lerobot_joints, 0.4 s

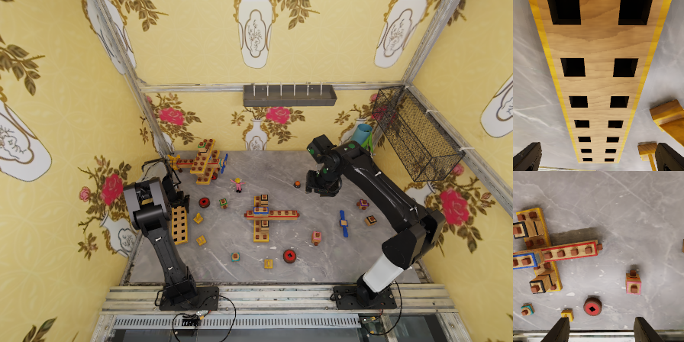R joints 28 96 102 -84 -1 39, 296 -143 245, 18 12 -98, -16 -98 -15, 47. L joints 18 121 94 -77 -1 5, 320 418 64, -26 -6 -96, 23 -97 0, 88. Camera -141 58 882, 65 1 -76, 0 -100 -2
{"right_j1.pos": 28.1, "right_j2.pos": 96.0, "right_j3.pos": 102.1, "right_j4.pos": -83.5, "right_j5.pos": -1.0, "right_j6.pos": 38.7, "right_grip.pos": 53, "left_j1.pos": 18.5, "left_j2.pos": 121.4, "left_j3.pos": 93.7, "left_j4.pos": -77.4, "left_j5.pos": -1.2, "left_j6.pos": 5.5, "left_grip.pos": 100}

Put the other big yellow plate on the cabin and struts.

{"right_j1.pos": 28.1, "right_j2.pos": 96.0, "right_j3.pos": 102.1, "right_j4.pos": -83.5, "right_j5.pos": -1.0, "right_j6.pos": 38.7, "right_grip.pos": 53, "left_j1.pos": 18.6, "left_j2.pos": 121.7, "left_j3.pos": 87.0, "left_j4.pos": -70.3, "left_j5.pos": -1.1, "left_j6.pos": 5.8, "left_grip.pos": 100}
